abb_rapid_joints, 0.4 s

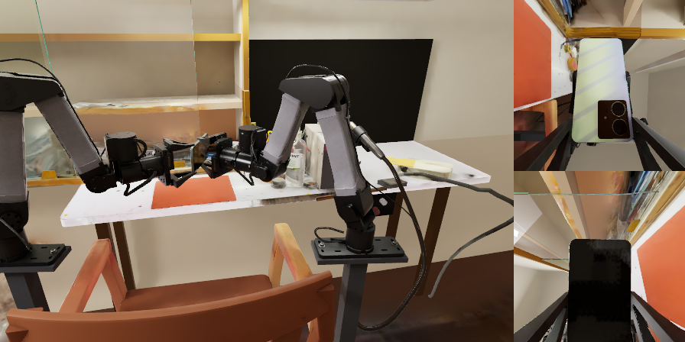R joints 52 110 40 70 -3 90, 296 -6 150, 58 81 -1, -2 0 -100, 79. L joints -61 101 28 72 -5 -92, 228 22 152, 55 -83 -2, 3 0 100, 79. Camera -628 -134 475, 92 -3 -39, -4 -100 0
T_ROB_R: MoveAbsJ [51.5,110.0,40.1,70.2,-3.0,89.9], vmax, fine, tool0;
T_ROB_R: g_MoveTo 78.7;
T_ROB_L: MoveAbsJ [-61.2,100.7,28.1,72.4,-5.1,-92.1], vmax, fine, tool0;
T_ROB_L: g_MoveTo 78.6;

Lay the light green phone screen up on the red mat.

T_ROB_R: MoveAbsJ [51.6,110.1,40.1,70.7,-3.0,90.1], vmax, fine, tool0;
T_ROB_R: g_MoveTo 62.6;
T_ROB_L: MoveAbsJ [-60.3,98.9,26.1,72.5,-5.0,-92.2], vmax, fine, tool0;
T_ROB_L: g_MoveTo 91.7;
